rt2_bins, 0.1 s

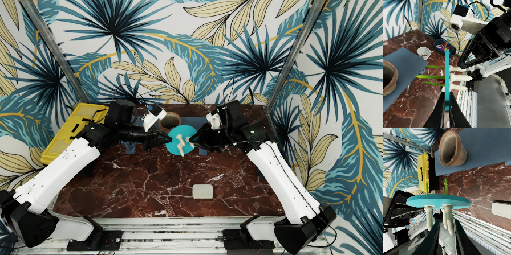R 263 -82 326, 30 69 -66, -6 -67 -74, 25. L 274 12 329, 15 -88 -45, -86 -34 38, 6. Camera -115 -56 882, 62 -2 -78, -1 -100 2

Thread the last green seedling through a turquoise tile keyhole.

0 125 122 134 128 128 128 182 128 128 128 128 128 128 255
